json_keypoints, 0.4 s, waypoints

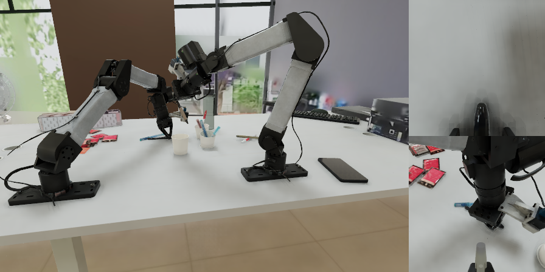R 275 -29 210, 74 44 -52, 52 -85 3, 8. L 421 2 15, 0 -23 -97, -100 1 0, 36. Camera -580 22 329, 94 -18 -31, -18 -98 0
{"right": {"points": [186.4, -81.3, 272.2, 267.5, -17.4, 209.7, 282.0, -40.9, 210.4]}, "left": {"points": [420.6, 29.6, 131.7, 392.6, 1.9, 15.0, 448.6, 1.5, 15.1]}}

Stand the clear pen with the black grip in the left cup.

{"right": {"points": [175.9, -68.3, 214.8, 273.1, -8.1, 177.0, 282.0, -26.0, 176.5]}, "left": {"points": [420.8, 27.8, 131.0, 392.6, 0.4, 14.2, 449.1, 0.5, 14.2]}}
